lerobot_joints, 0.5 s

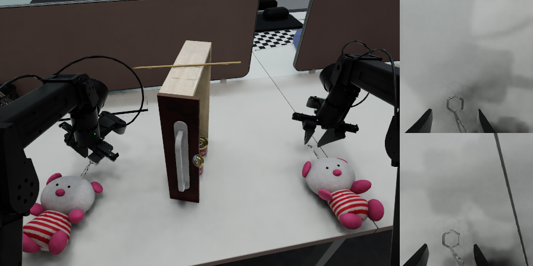R joints -12 128 112 -71 -7 8, 439 -363 56, 4 13 -99, -32 -94 -14, 36. L joints -10 131 119 -70 -13 28, 474 251 53, 10 18 -98, -62 -76 -21, 35. Camera -38 35 598, 72 -11 -69, -15 -99 0
{"right_j1.pos": -12.5, "right_j2.pos": 128.0, "right_j3.pos": 111.6, "right_j4.pos": -71.3, "right_j5.pos": -7.3, "right_j6.pos": 8.4, "right_grip.pos": 41, "left_j1.pos": -10.3, "left_j2.pos": 130.7, "left_j3.pos": 118.6, "left_j4.pos": -70.2, "left_j5.pos": -13.0, "left_j6.pos": 28.1, "left_grip.pos": 40}

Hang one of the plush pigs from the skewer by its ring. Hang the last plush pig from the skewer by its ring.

{"right_j1.pos": -12.1, "right_j2.pos": 128.5, "right_j3.pos": 108.9, "right_j4.pos": -67.7, "right_j5.pos": -7.2, "right_j6.pos": 8.8, "right_grip.pos": 40, "left_j1.pos": -9.8, "left_j2.pos": 131.2, "left_j3.pos": 116.0, "left_j4.pos": -66.8, "left_j5.pos": -12.3, "left_j6.pos": 28.3, "left_grip.pos": 40}
